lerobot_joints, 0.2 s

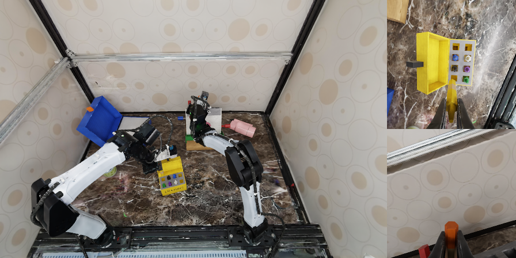R joints 30 120 88 32 36 18, 573 -93 283, 99 -11 -1, -10 -95 -31, 15. L joints -37 87 80 -67 11 35, 238 86 201, 11 -32 -94, -96 -28 -2, 13. Camera -127 -55 897, 64 -1 -77, -1 -100 0
{"right_j1.pos": 29.9, "right_j2.pos": 120.2, "right_j3.pos": 88.5, "right_j4.pos": 31.5, "right_j5.pos": 35.8, "right_j6.pos": 17.6, "right_grip.pos": 15, "left_j1.pos": -36.8, "left_j2.pos": 86.6, "left_j3.pos": 79.6, "left_j4.pos": -66.6, "left_j5.pos": 11.0, "left_j6.pos": 35.3, "left_grip.pos": 14}

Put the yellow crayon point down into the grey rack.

{"right_j1.pos": 29.0, "right_j2.pos": 119.4, "right_j3.pos": 91.8, "right_j4.pos": 19.1, "right_j5.pos": 30.7, "right_j6.pos": 15.4, "right_grip.pos": 0, "left_j1.pos": -36.9, "left_j2.pos": 85.7, "left_j3.pos": 81.4, "left_j4.pos": -70.0, "left_j5.pos": 11.4, "left_j6.pos": 35.4, "left_grip.pos": 5}
